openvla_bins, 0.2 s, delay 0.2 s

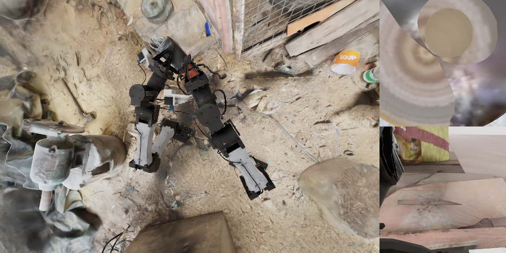R -4 -187 550, -40 -92 3, -21 6 -98, 3. L -54 -258 648, 55 -79 -28, -33 10 -94, 54. Camera 1118, -21 2 -98

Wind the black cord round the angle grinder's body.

118 105 137 108 106 109 0 128 128 128 124 133 130 36
